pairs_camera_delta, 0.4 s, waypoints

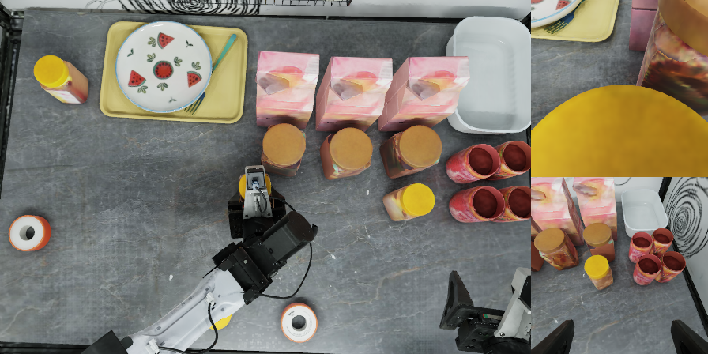R 321 155 607, 9 -68 73, 99 13 0, 89. L -20 30 823, -8 -63 77, 100 -7 4, 55. Camera 865, 1 -15 -99

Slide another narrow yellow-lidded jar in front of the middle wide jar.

R: position x=+0 y=+0 z=+0 rotation rx=-0.1 ry=-0.1 rz=+0.1 grip=+1 | L: position x=+55 y=+12 z=+1 rotation rx=-1.1 ry=+0.1 rz=+3.8 grip=-4
